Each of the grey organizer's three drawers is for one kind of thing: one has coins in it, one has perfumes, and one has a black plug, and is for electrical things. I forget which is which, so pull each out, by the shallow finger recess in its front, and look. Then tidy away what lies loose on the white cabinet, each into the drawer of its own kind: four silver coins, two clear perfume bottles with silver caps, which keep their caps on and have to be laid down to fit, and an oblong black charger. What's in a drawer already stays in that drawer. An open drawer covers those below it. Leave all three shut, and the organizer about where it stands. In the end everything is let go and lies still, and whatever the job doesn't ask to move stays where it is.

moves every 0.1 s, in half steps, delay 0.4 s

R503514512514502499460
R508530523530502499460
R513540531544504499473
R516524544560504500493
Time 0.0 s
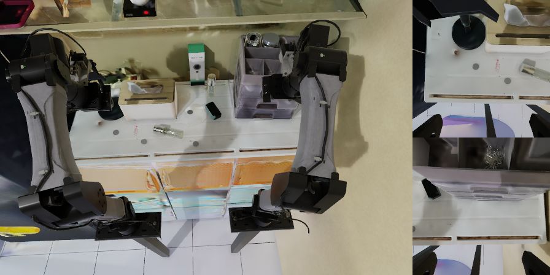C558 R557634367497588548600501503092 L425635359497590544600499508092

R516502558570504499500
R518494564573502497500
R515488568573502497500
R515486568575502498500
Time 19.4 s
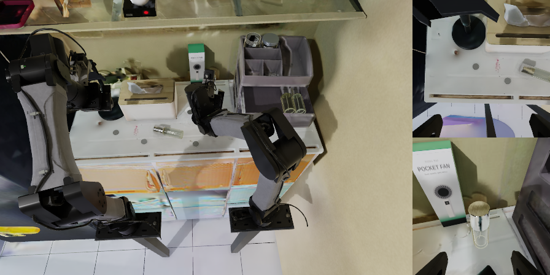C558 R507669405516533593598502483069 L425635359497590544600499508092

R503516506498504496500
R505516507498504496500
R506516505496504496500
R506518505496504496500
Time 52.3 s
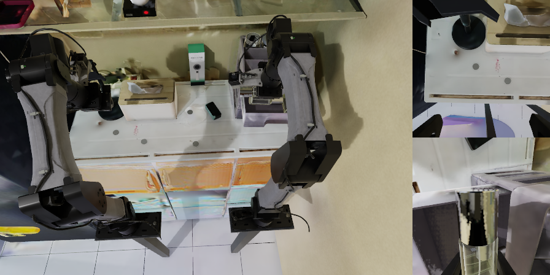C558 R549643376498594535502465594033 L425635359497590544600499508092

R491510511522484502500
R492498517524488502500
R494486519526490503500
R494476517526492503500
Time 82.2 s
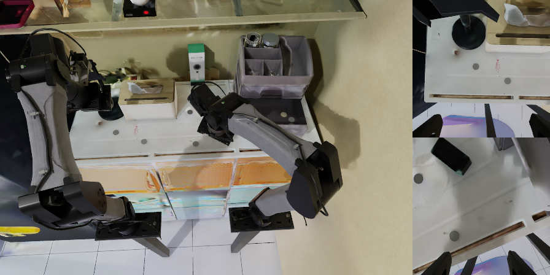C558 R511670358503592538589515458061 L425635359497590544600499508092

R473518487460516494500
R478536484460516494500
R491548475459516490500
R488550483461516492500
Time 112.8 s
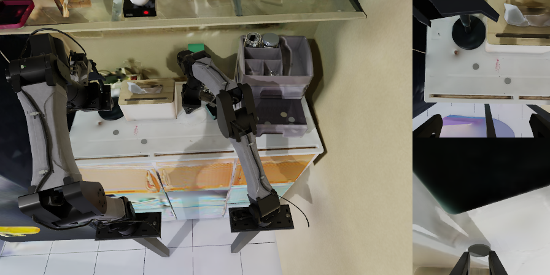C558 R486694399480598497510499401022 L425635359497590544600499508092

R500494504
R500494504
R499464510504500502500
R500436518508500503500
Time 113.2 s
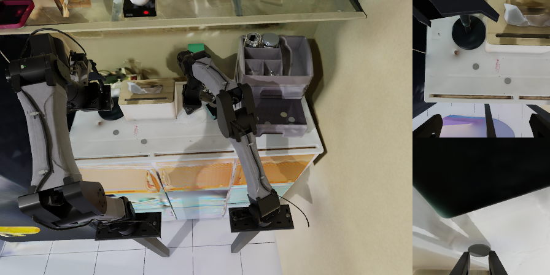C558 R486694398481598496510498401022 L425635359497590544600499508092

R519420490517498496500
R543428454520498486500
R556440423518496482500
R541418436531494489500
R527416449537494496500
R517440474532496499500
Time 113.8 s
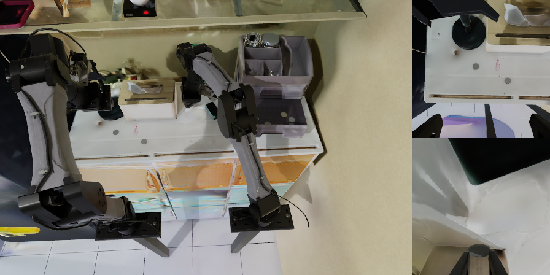C558 R489688396484599498510499401022 L425635359497590544600499508092

R531436471530496497500
R548424463533496495500
R577404458531496495500
R592384465532498499500
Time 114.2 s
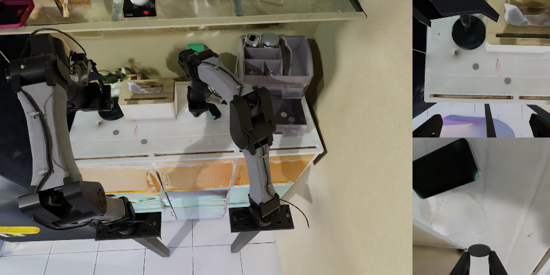C558 R496678382491599506514507401022 L425635359497590544600499508092

R598402482524500498500
R606432487513502495500
R600454488505502494500
R569470489503498494500
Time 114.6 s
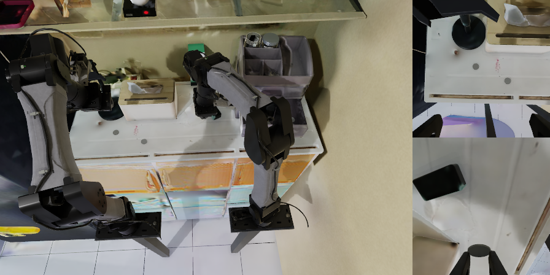C558 R503666376492598518515519403022 L425635359497590544600499508092

R567466489504496498500
R573462491506496499500
R591456495508500501500
R565460495508496503500
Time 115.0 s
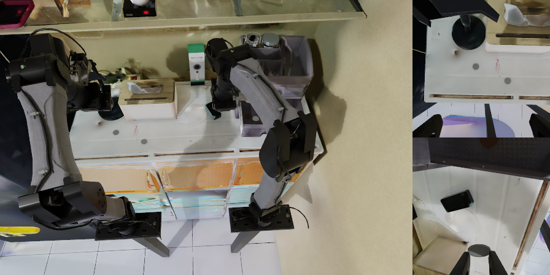C558 R518659375495598521510521403022 L425635359497590544600499508092

R561466496510494505500
R562472500510494505500
R578474504512496505500
R558478500510494505500
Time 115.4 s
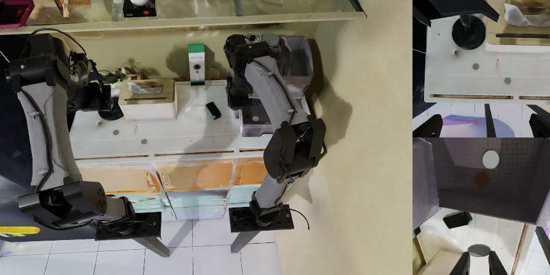C558 R532657375499598520507520402022 L425635359497590544600499508092

R550494499510492505500
R550510501510490505500
R564522505510492505500
R545512513514492505500
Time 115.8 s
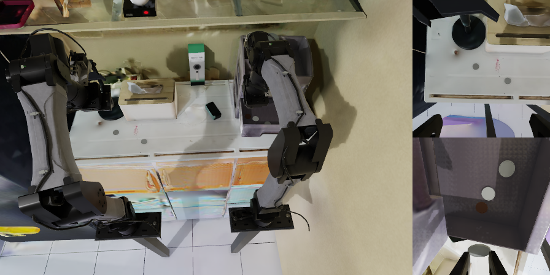C558 R544656376500598520504520402022 L425635359497590544600499508092

R522518522517490506500
R504526524519490506500
R502532524517492506500
R504524524520494504500
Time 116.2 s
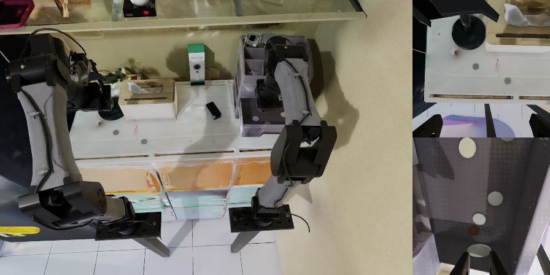C558 R554661374500599516504516401022 L425635359497590544600499508092

R503512528522496504500
R501504526522496504500
R502498524522496504500
R500498520520496504500
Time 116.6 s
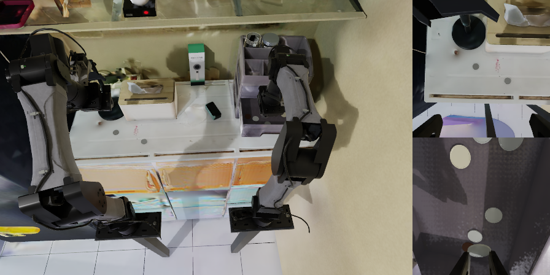C558 R555668374499599515506515401022 L425635359497590544600499508092

R500498518520496504500
R500498518518496504500
R500498518518496504500
R498494518518496504500
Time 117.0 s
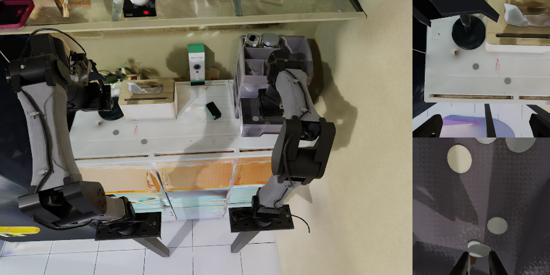C558 R555672375499599516506516402022 L425635359497590544600499508092

R498492516518496504500
R498486516518496504500
R498482516518496504514
R499482514516496504509
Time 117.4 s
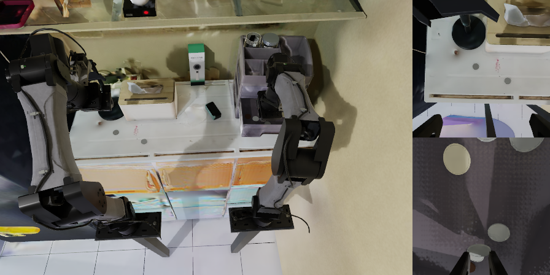C558 R555675376499599517507517402022 L425635359497590544600499508092

R499482514516496504505
R499482512516496506500
R499482512516496504500
R499482512516496504500
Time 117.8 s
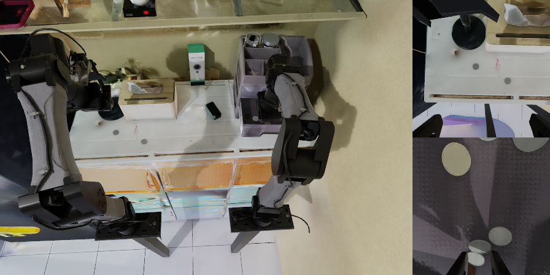C558 R555676376499598517507517402033 L425635359497590544600499508092

R499482512516496504500
R499482512516498504500
R499482512516496504500
R499482512514498503500
R499488510512498505500
R499490510510498505500
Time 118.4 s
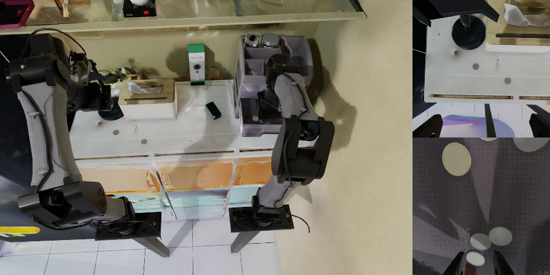C558 R555675376499598518507518402031 L425635359497590544600499508092

R499490510510498503500
R499490508510498503500
R499490510510498503500
R499490508510498503500
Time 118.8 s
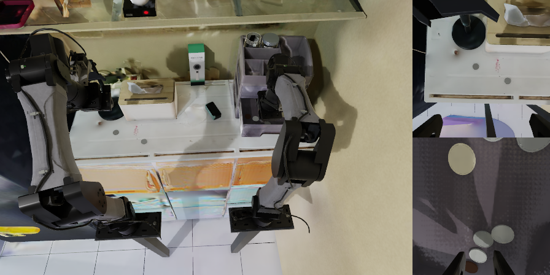C558 R555674377499598520507520402031 L425635359497590544600499508092

R497490508510498503500
R497490508510498503500
R499490508510498503500
R499490508510498503500
R499490508510498503500
R497460506510496503500 L498512480498496500500
R498432502510496503500 L496524461498490502500
R486408499510490501500 L496532439496486502500
R475396489508482499500 L493528431500480504500
R466408476504478498500 L488524438501478506500
R449430467500468496500 L482532436499476506500
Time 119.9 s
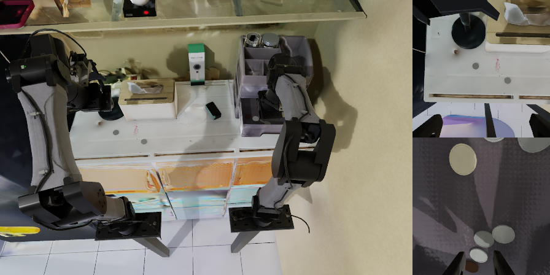C558 R555673377498598521507521403031 L425637357498591541600498509092

R438446461499460494500 L475538435497474506500
R445462466499464494500 L473530447498478504500
R445464470501460490500 L462520462500484504500
R443464470505456488500 L452512475502488504500
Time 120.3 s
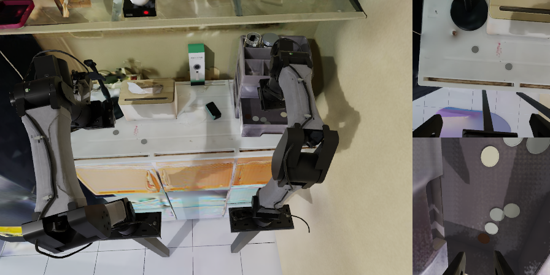C558 R552659377497596526515526405031 L426642345495592540599498515092

R437466469507448487519 L461512486500494504500
R439466470507448487519 L482506496
R443472472508448485510 L499500506504508502500
R442476474510448485500 L501500506504508500500
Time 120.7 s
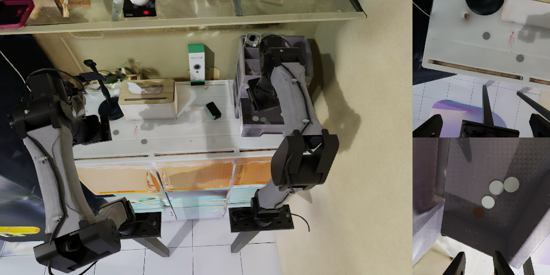C558 R541656373494597523535524409031 L420646337489592537596500528092

R442482474510446485500 L501500506504506500500
R444484474510446485500 L501500506
R444492476510446485500 L500500504
R444500478508446485500 L500500504
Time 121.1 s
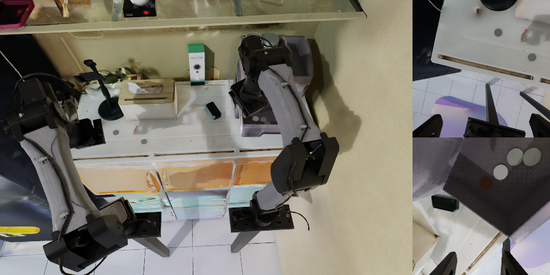C558 R529654368492597523559523423049 L418647336488592536596502529092

R442506480508446485500 L500500504
R440514482508448483500 L500500504
R438522482506448483500 L502500504
R433528487506448483500 L502500504
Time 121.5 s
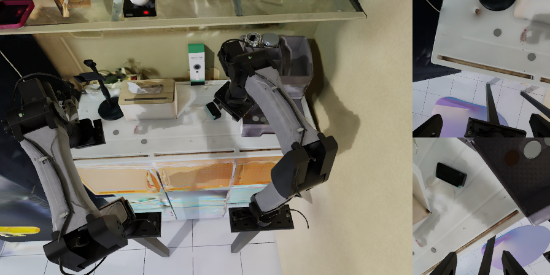C558 R518653363489597523579522443049 L418647336488592536596502528092

R430534493506448483500
R426540494506446483500
R424542492506446484500
R424540492508446485500
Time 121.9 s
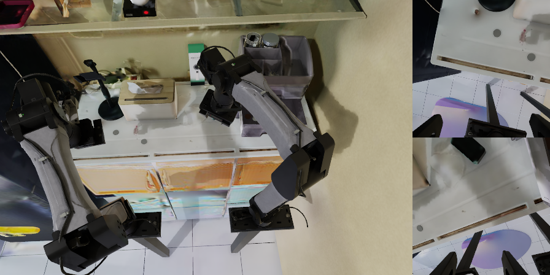C558 R508654358488597521593518468049 L418647336488592537596501527092

R422538492508446485500
R422538492508446485500
R418534496507446487500
R416528499509446489500
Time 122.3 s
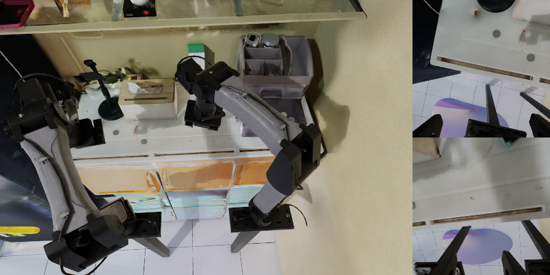C558 R496659354489598518599512495049 L418647336488592538596501527092

R409518505511446491500
R407514508513446493500
R406510516511444495500
R405512520509444495500
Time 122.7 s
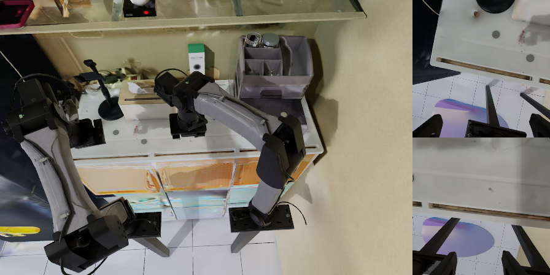C558 R485666349492599514597505522050 L418647336489592538596501527092

R407512529509442495500
R409516527505442494500
R412520531503440494500
R418524532499438494500
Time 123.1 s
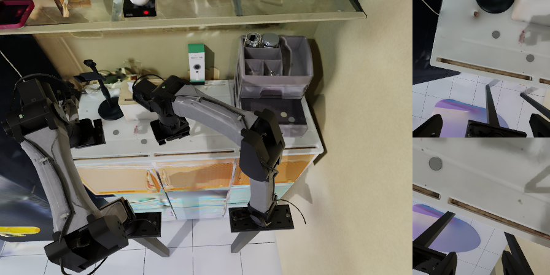C558 R472668350490599514588502547050 L418647336489592538596501527092

R446522515497454494500
R459528512495458493500
R467530511494460495500
R458532518494462497500
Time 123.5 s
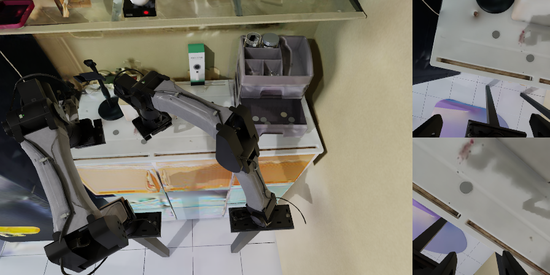C558 R457670357487598516573499568050 L418647336489592538596501527092

R467532511494470497500
R477536506494478497500
R488536503494484497500
R487536505494488499500
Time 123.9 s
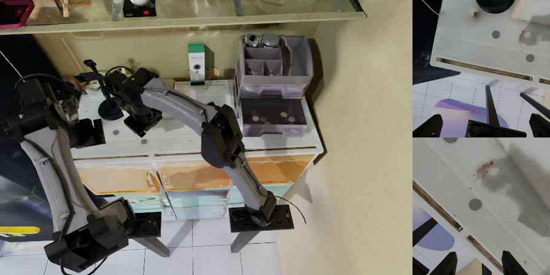C558 R451672360486598514559497581050 L418647336489592538596501527092

R487540507494490499500
R487546507494492499500
R485548509494494499500
R485550509494494499500
